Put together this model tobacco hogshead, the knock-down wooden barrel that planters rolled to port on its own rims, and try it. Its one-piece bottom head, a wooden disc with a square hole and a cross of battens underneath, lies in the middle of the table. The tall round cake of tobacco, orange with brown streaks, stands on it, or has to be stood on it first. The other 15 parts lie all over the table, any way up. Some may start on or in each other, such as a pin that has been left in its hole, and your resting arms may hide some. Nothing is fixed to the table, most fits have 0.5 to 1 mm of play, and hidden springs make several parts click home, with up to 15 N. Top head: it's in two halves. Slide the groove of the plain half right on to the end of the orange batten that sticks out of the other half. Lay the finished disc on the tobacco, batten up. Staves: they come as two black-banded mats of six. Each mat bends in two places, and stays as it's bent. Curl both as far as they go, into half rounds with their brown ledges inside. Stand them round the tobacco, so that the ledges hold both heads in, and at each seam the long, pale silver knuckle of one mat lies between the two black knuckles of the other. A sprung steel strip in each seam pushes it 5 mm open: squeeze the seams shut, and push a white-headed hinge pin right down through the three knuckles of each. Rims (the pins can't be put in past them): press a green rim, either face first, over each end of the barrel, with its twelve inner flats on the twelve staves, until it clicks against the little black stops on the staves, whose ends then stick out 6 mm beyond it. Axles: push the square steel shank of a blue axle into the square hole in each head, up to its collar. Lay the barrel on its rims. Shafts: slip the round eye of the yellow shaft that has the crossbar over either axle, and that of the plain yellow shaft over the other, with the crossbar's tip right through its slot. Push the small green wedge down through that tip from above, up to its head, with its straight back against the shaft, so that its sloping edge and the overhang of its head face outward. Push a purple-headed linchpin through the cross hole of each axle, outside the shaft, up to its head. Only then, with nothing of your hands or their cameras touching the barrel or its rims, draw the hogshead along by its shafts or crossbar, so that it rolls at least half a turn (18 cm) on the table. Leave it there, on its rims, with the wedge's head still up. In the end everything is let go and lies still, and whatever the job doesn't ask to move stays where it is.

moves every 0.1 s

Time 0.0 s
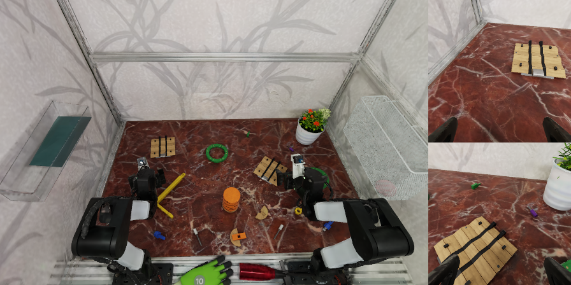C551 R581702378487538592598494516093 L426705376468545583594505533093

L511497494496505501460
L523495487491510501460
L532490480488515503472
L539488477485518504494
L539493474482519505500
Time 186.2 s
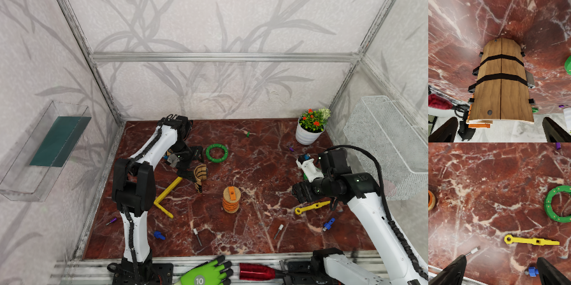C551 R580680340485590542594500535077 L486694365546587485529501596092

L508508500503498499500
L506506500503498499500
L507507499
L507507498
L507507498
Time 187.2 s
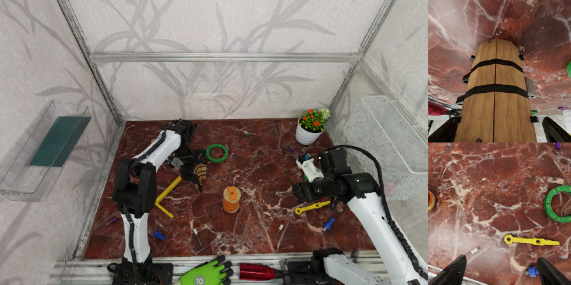C551 R580680340485590542594500535077 L489699366547587488527499596092

L502501497
L502501497500499500460
L502500497500499500460
L501499499500499500460
L500499499500500500460
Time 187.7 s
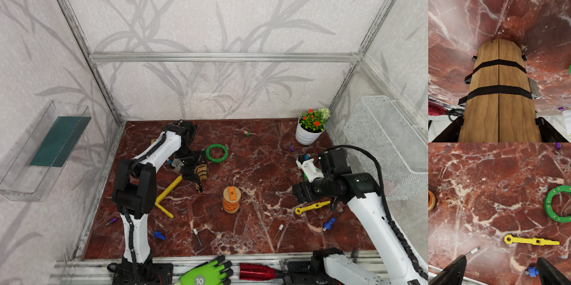C551 R580680340485590542594500535077 L489700365547587488527499596079

L500499500500500500460
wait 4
L504496495500503500490
L508492490500505500490
L515493482500510500490
L519494476501513500490
L521496473501515500490
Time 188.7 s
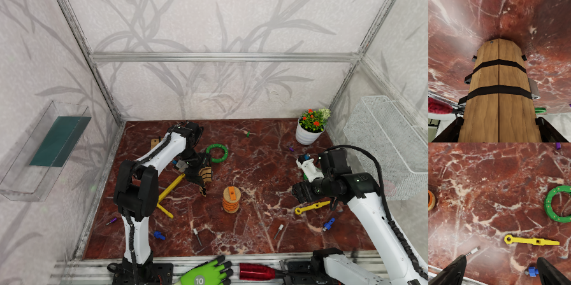C551 R580680340485590542594500535077 L495698360546587484535498594079

L519499472500515501490
L511502480499511501490
L509503483499509501490
L509504485499507501490
L510503485499506501490
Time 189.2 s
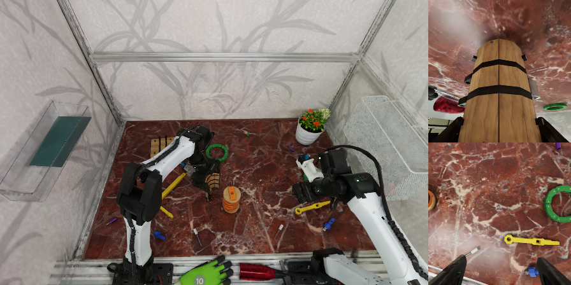C551 R580680340485590542594500535077 L501698353544587478546499589079

L509502488500505501490
L507502491
L505502495
L506502496
L507502497
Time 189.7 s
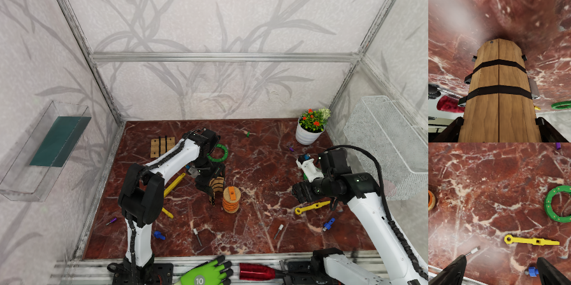C551 R580680340485590542594500535077 L505698349543587477550499586079

L507503497
L507503497
L504503499
L502502500
L500502501
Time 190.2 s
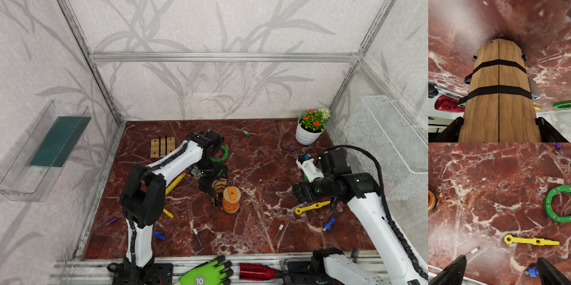C551 R580680340485590542594500535077 L507698348543587476550499586079

L499502501
L499502501
L499501501
L499501501
hold
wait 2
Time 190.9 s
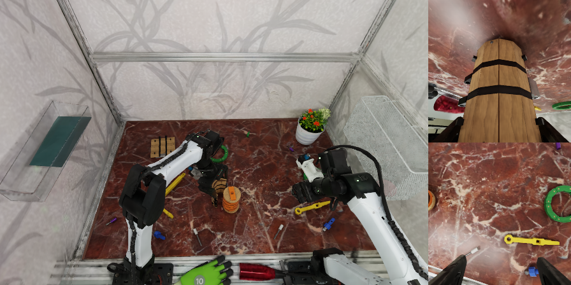C551 R580680340485590542594500535077 L507698348542588477550499587079

hold
hold
L505502497
L511504494500501499490
L516504491
L518503491
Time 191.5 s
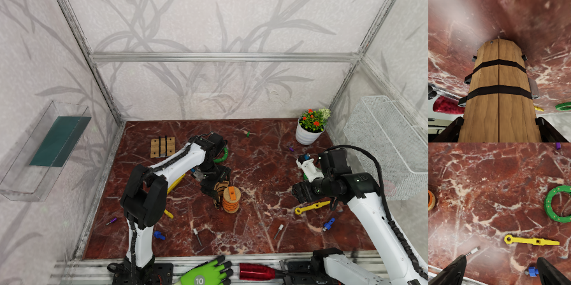C551 R580680340485590542594500535077 L510699345542588476551499586079

L517501493
L515500494
L511500496
L509500497
L509500497
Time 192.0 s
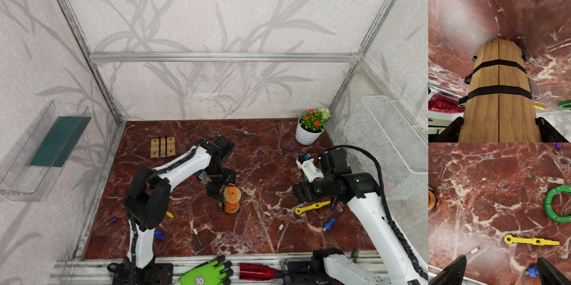C551 R580680340485590542594500535077 L515700343542588477551498586079

L508500497
L508500496
L508500496
L507500497
L505500498
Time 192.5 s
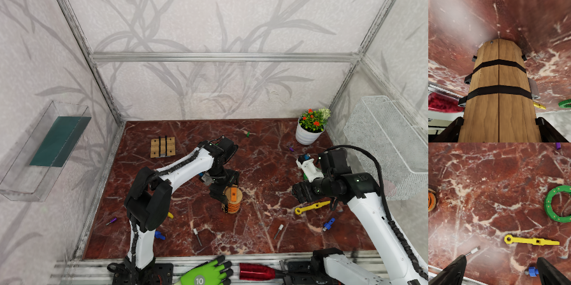C551 R580680340485590542594500535077 L517700342542588477551498586079

L503500499
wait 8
L501501501
hold
hold
hold
hold
L501501501500500499514
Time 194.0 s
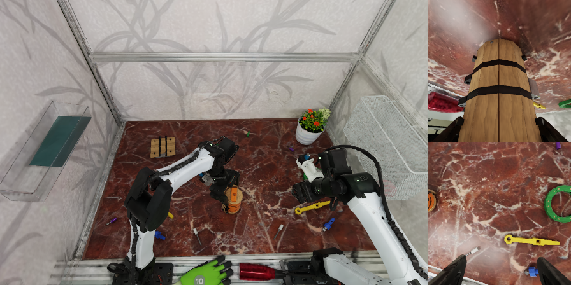C551 R580680340485590542594500535077 L518700341542588477550498586079

L501501501500500499514
L501500500500500499513
L501501500
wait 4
L495495502
L491488504
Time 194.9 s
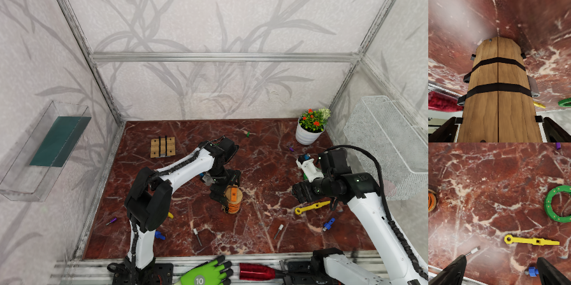C551 R580680340485590542594500535077 L518699342543587477551498586092

L490482506
L489478505
L488477502
L489476499
L482476502502503504500
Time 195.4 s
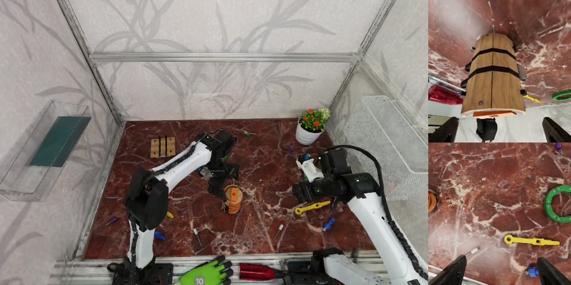C551 R580680340485590542594500535077 L517691344544587478550496586092

L474477508505506506500
L463487515509509509500
L455498520512511512500
L457507517511510513500
L457509518512512513500
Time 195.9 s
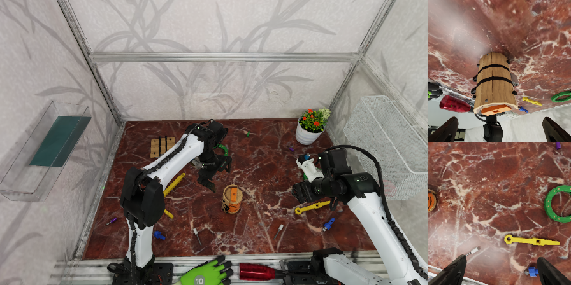C551 R580680340485590542594500535077 L506687351537592484557491581092

L456510520514513513500
L459509519513512512500
L456510520513512513500
L456509522515513513500
L460507521515512512500
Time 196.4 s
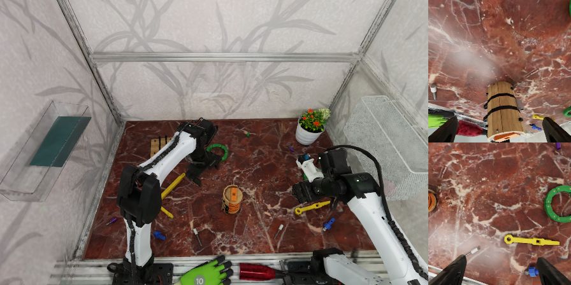C551 R580680340485590542594500535077 L493692359525597492568489572092

L458505523516513512460
L457503525518513512460
L460502523516512511474
L458503525517512512500
L458503528518513513500
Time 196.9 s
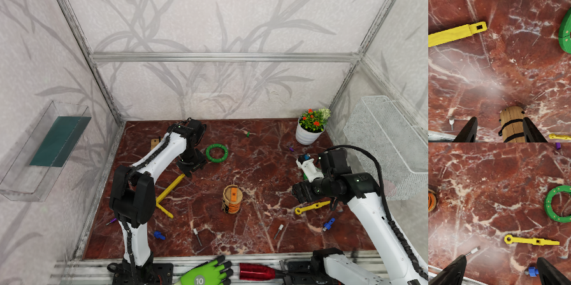C551 R580680340485590542594500535077 L480696366515599503578486562049

L461502525516512512500
L459501527517513512500
L458500529518514513500
L461500526517512512500
L459499529518512513500
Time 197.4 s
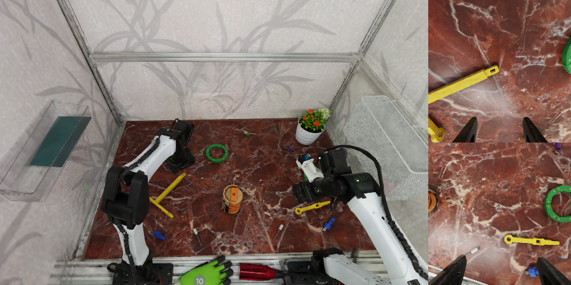C551 R580680340485590542594500535077 L467700374507599516586486549049

L458499531519513514500
L462497528518512513500
L460497530519512513500
L459496532520513514500
L462494530519511513500
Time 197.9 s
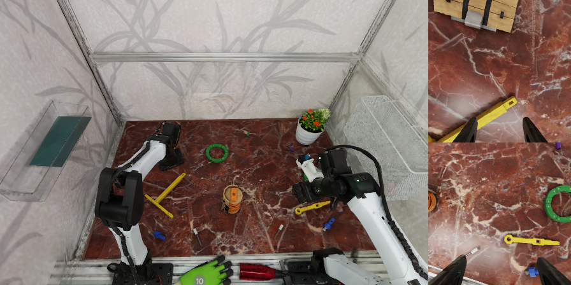C551 R580680340485590542594500535077 L455704382500596529593489535049

L461495533520511514500
L464495533520512513500
L465495532519511513500
L474490526516508511500
L481491526515507510500
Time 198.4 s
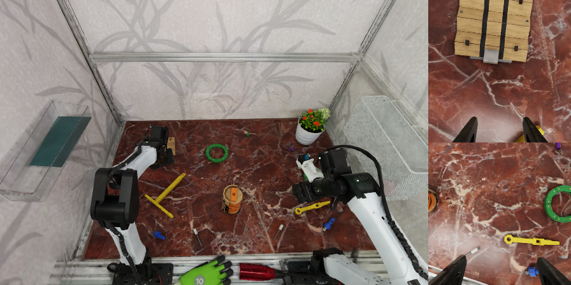C551 R580680340485590542594500535077 L444707390497590543597493523049

L484495523513505509500
L484500520511504509500
L483503518509503508500
L484505516508502508500
L485507514507502507500
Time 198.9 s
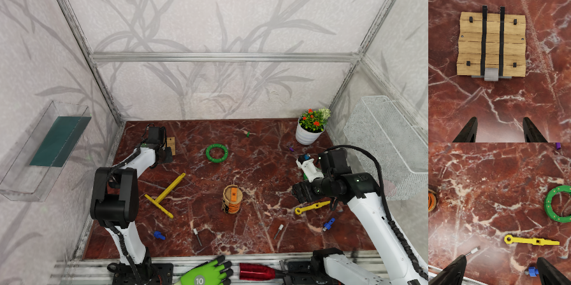C551 R580680340485590542594500535077 L442707395496586551599495516049

L486507512506501507500
L486506513506501507500
L486505513506501506500
L487504510506500506500
L488503508505500505500
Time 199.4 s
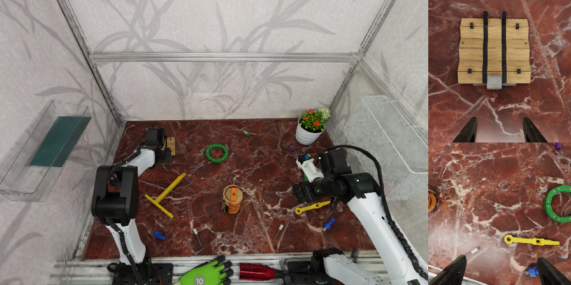C551 R580680340485590542594500535077 L441710398496585553599497513049

L490501506504499505500
L491500506504499504500
L491501505503499504500
L491501505503499504500
L491501504502499504500
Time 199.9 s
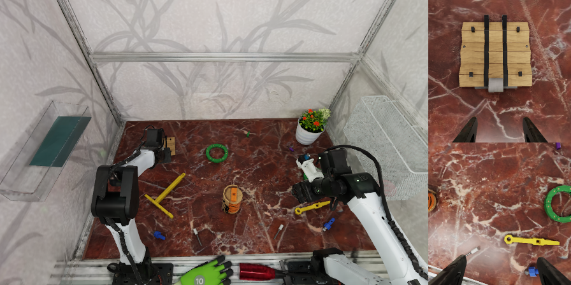C551 R580680340485590542594500535077 L440710399495583555599498513049

L493501503502499503500
L496500501
hold
hold
hold
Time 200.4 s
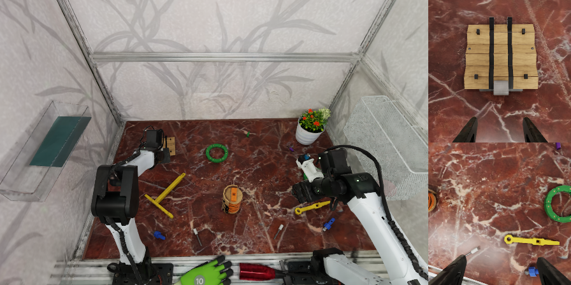C551 R580680340485590542594500535077 L438710399492582556599500513049

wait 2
L500508505
L500515509
L500520511
L500518511
L500508510
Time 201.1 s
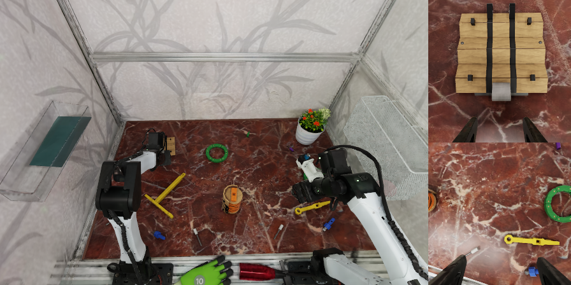C551 R580680340485590542594500535077 L438717400492584554599501514049

L500503512
L500501512
L500503512
L500503512
L500500514
